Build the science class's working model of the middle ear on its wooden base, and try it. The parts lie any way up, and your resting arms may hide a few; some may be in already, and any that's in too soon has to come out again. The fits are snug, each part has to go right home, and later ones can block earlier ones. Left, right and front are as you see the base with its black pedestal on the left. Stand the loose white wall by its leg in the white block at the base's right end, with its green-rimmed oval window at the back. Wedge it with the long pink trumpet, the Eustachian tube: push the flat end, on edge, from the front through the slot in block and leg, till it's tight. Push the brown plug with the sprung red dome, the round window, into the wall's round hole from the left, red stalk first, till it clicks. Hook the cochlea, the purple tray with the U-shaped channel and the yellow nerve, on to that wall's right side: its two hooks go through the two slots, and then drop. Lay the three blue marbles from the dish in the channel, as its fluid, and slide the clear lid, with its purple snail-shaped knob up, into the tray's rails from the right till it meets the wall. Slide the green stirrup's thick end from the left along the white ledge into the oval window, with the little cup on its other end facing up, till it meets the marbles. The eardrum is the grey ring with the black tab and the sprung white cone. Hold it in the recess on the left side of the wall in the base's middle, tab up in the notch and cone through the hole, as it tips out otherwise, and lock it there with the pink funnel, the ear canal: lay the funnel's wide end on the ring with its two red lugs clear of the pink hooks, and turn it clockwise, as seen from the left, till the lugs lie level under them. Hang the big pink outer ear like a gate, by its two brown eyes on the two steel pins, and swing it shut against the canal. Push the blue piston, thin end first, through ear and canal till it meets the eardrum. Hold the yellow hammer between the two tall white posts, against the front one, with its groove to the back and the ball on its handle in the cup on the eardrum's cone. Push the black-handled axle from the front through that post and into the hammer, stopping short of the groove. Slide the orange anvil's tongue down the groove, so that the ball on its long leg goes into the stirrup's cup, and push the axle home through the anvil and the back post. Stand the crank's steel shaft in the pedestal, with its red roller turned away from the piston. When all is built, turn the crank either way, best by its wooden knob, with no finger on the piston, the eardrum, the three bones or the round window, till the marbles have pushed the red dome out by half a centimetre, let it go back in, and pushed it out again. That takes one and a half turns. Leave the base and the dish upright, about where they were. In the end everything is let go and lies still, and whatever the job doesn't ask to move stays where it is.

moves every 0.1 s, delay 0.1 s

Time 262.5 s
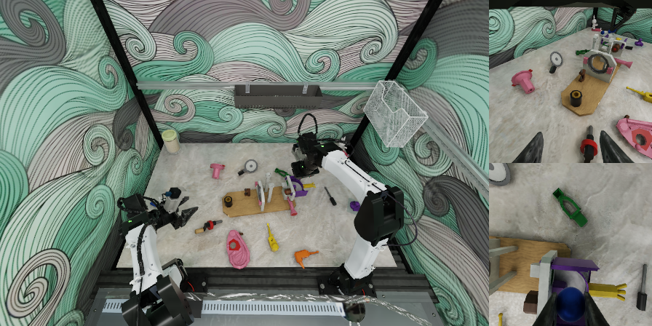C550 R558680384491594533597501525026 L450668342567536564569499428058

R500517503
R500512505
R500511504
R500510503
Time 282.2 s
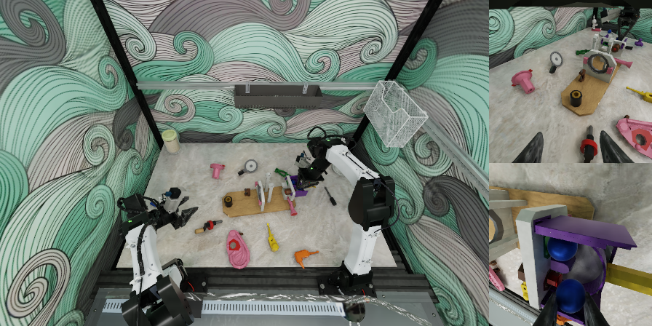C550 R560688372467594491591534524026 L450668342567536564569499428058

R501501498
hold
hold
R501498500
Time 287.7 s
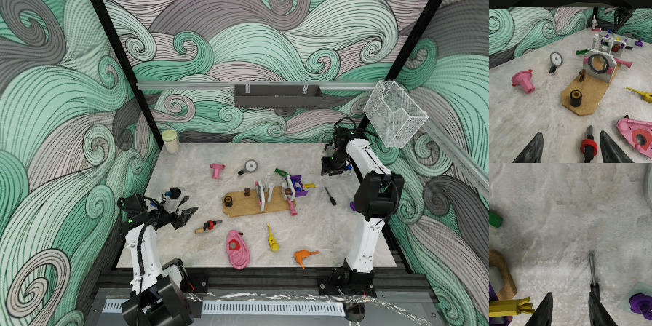C550 R596689393493599511600507498036 L450668342567536564569499428058

R546507531509512487500
R547506532509512487500
R547506530509512487500
R547506531509512487500
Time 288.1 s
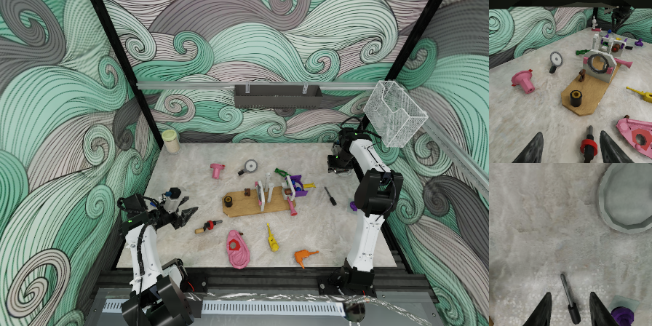C550 R610694401505598517599497487037 L450668342567536564569499428058

R548506531509512487500
R548505531509512487500
R547505530509511487500
R543503527509511488500
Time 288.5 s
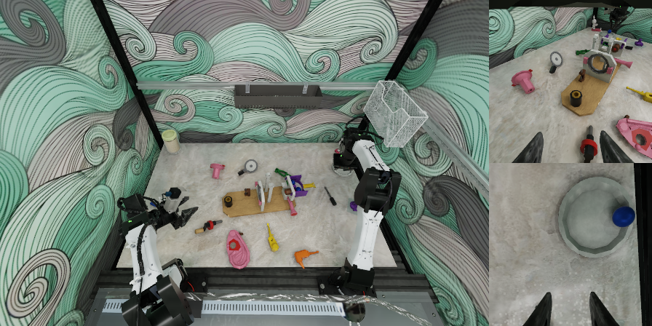C550 R620698408514597521597491478037 L450668342567536564569499428058

R538501524508510489500
R533499521508509490500
R526496517506507491500
R523496514506506492500
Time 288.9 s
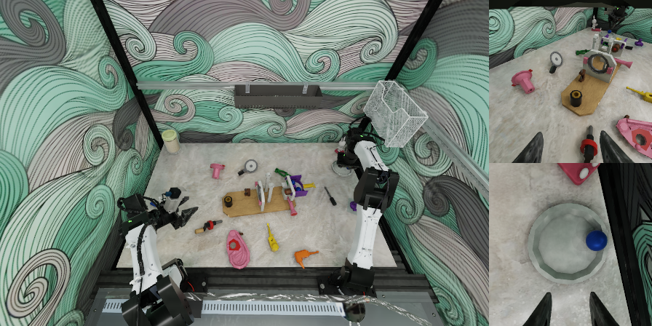C550 R629701413522595524594485471037 L450668342567536564569499428058

R522496514505505492500
R521496512505505493500
R521497512505506493500
R520497510504506493500
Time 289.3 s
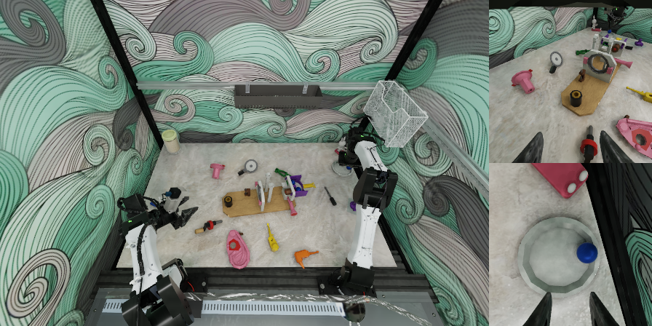C550 R633702416526593525593483468037 L450668342567536564569499428058

R519496510504505493500
R519496510505505493500
R517496508504505494500
R515496507504504495500
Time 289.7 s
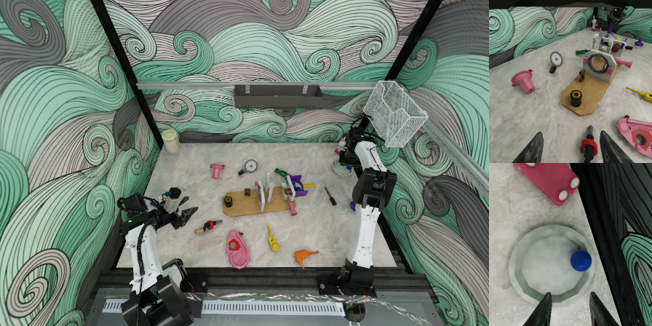C550 R635702417528592526592481466037 L450668342567536564569499428058

R513496506503504495500
R511496505503503495500
R511495505503503495500
R511495505503503496500
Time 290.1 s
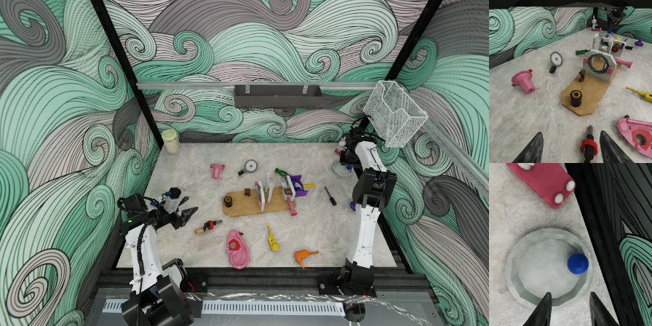C550 R636702418529592526592481465037 L450668342567536564569499428058

R509496505503503496500
R507497504502502497500
R504498502
hold
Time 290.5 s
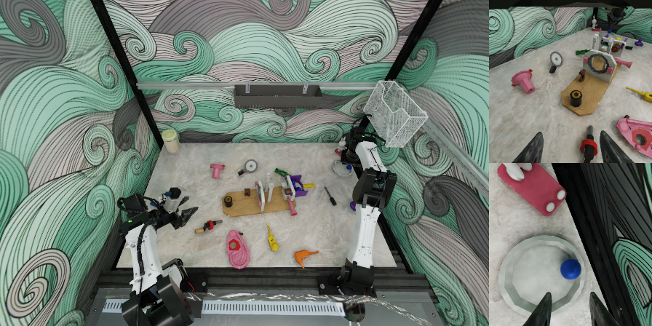C550 R638702419533590527590478462037 L450668342567536564569499428058

hold
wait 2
R502508503
R504514505
R506518506
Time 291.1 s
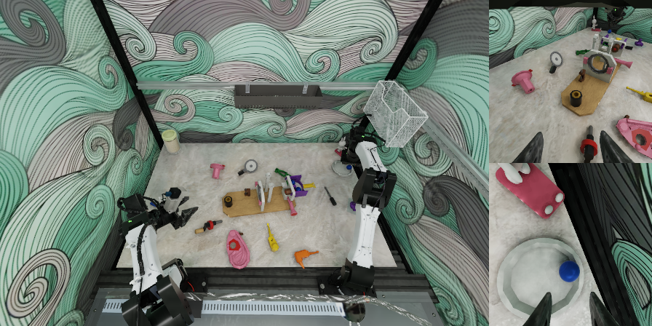C550 R639703420534590528590478462037 L450668342567536564569499428058

R505515504
R504511504
R503506506
R502505507
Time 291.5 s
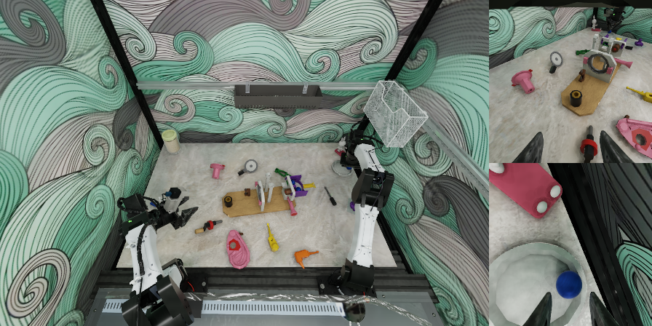C550 R641708421534590526589478461037 L450668342567536564569499428058

R502506506
R502508504
R502509503
R502507503
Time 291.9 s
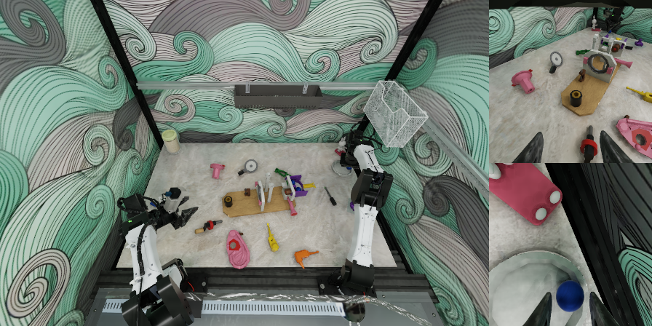C550 R642710422534590527589478461037 L450668342567536564569499428058

R501504503
R500501502
R499500502
R499499501
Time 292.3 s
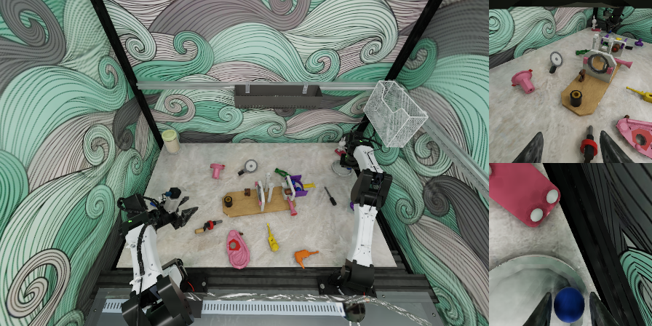C550 R642712422535590527589478461037 L450668342567536564569499428058

R498499501
R498500501
hold
hold
R499499501501500501462
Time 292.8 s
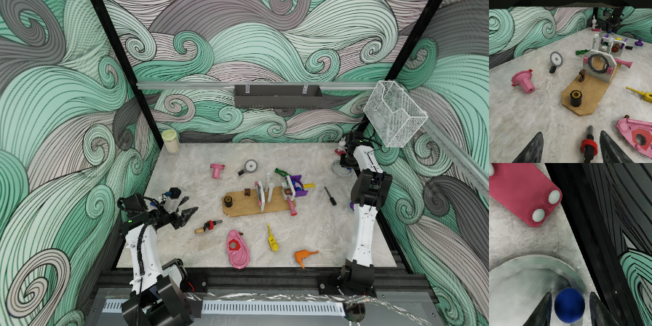C550 R642712422534590527590477462037 L450668342567536564569499428058

R499499501501500501462
R500499500500500501474
R500499500500500501474
R500500499500500500474
